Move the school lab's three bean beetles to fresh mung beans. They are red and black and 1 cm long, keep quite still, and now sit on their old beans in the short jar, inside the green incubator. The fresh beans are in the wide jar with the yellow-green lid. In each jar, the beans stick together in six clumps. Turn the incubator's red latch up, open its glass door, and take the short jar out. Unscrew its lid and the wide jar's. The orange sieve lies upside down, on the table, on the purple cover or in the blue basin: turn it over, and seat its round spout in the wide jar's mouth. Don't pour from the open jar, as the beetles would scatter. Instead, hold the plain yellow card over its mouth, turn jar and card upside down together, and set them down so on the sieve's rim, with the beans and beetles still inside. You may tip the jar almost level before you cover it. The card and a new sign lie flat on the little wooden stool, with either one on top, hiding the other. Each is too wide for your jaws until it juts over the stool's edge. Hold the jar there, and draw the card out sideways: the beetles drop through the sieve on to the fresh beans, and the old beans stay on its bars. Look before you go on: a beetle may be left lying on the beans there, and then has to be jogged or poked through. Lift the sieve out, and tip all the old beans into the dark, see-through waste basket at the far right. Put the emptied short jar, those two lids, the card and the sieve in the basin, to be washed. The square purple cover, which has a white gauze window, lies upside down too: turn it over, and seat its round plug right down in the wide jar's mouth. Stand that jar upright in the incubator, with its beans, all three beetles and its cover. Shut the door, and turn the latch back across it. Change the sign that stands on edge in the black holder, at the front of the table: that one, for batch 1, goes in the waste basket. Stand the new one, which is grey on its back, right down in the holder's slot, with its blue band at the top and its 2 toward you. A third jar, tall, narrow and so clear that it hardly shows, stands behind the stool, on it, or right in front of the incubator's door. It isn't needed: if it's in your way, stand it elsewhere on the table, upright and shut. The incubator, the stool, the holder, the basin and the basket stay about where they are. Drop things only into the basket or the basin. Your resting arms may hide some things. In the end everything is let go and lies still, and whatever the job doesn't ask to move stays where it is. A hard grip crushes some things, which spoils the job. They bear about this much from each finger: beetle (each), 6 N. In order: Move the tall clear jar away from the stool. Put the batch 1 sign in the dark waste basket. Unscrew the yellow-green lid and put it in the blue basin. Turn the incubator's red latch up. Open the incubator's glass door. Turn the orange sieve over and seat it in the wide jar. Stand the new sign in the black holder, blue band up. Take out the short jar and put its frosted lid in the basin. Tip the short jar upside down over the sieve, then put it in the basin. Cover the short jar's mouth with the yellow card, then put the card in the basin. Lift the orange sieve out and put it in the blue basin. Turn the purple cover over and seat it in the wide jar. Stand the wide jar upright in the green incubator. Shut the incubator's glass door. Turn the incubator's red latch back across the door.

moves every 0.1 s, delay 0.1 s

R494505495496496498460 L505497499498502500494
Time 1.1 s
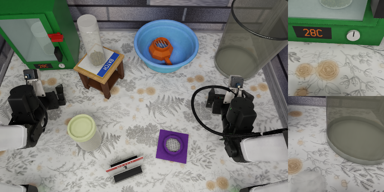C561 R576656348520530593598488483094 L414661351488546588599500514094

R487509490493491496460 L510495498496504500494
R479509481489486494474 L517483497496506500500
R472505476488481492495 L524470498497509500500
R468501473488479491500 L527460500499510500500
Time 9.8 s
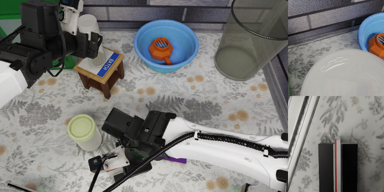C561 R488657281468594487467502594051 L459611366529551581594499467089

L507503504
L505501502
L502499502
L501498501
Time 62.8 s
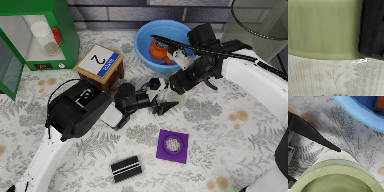C561 R533649349476592531580500561081 L531665347597500525525500403076

R495496493501467501490 L497502497500505501490
R496496493501467501490 L497502497500505501490
R496495493501467501490 L498503497500505501490
R496495493501468501490 L497503498500505501490
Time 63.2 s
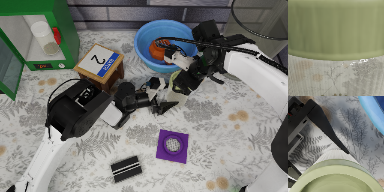C561 R533649349468592522557501582081 L531665347598500522522500402076

R497495493500468501490 L497502498500504501490
R497495493500469501490 L497503498500504501490
R497495493500469501490 L498502498500504501490
R498495492501469502490 L498502498500504501490
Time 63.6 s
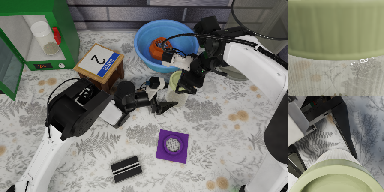C561 R533649348464592511532502595081 L531665347598500519519500402076

R499494493501469502490 L499502499500503501490
R500494493501469502490 L499502499
R500494493501470502490 L500502500500502501490
R501494493501471502490 L500502500
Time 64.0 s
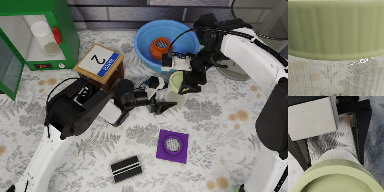C561 R533649347462592500504502600081 L531665347599500516516500401076

R501494494501471502490 L500502500500502500490
R501492494500474502490 L500502500500502500490
R501490494500476502490
R501487495500483502490
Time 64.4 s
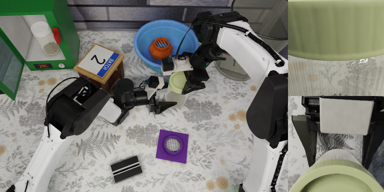C561 R533649347463592489478503598081 L531665347599500514514500401076

R501484496501489502490 L500502500
R501481497501494502490 L499501500
R501481498501496501490 L499501500
R500483500502498502490 L501501500
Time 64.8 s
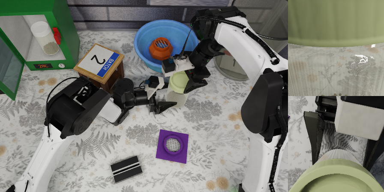C561 R533647347464592485467503595081 L531665347599500513513500401076

R500487502502499502490 L503500500
R500489502503500502490 L503500500
R500489502503500502490 L502500500
R500489502503500502490
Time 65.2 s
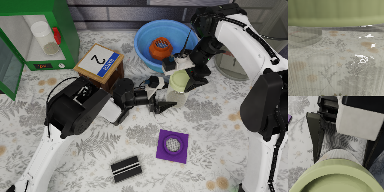C561 R533646347464592484467503594081 L531665347599500513513501401076

R499489502503500502490
R500489502503500502490
R500489502503500502490
R500490502503500502490
R499490502503499502490
R499492501
R499492501
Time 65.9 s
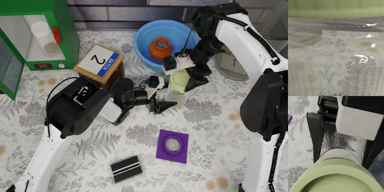C561 R533645347464592484466503594081 L531665347599500513513500401076

R499494501
R499494501
R499495500
R499496500
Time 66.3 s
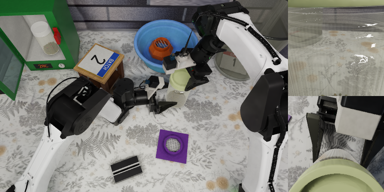C561 R533645347463592485466502594081 L531665347599500513513500401076

R499497500
hold
hold
R500502500
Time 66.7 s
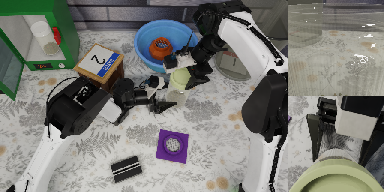C561 R533643347462592486466500594081 L531665347599500513513500401076

R500502500
R500502500
R500502499
R500502499
R500502499
R500502499
R500502499
R501496505502505499490 L500500500500499500520
R502490511506510498490 L500499501500499500520
R503487517508517497490 L497490501502497498517
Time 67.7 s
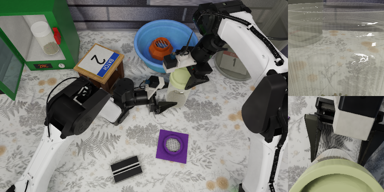C561 R533643348462592488467499594081 L531666347599501514514500401085

R504485522509522496490 L493476500506496495500
R504485526511525496490 L484472497507494494500
R503487529511526496490 L476468494507492494500
R503490531511528495490 L469466493507489494500
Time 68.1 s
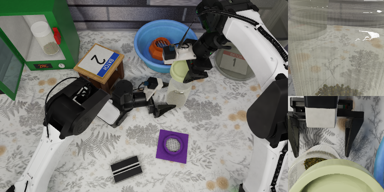C561 R533639353462593502485492598081 L528668346598503519519498402093

R503489533512528496490 L466462496507487494500
R503491533512529496490 L467453503509483493500
R503491533513529496490 L470445509510481492500
R504491534514529496490 L477438513510479491500
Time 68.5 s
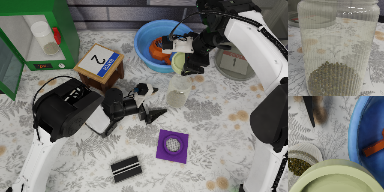C561 R534637360468593518509484598081 L518668343595508531532495405093

R505490534515530496490 L481436514510479491500
R505494535514530496490 L481437514509478491500
R505496537514530496490 L481439513508478492500
R504494539515530496490 L480441512507478493500
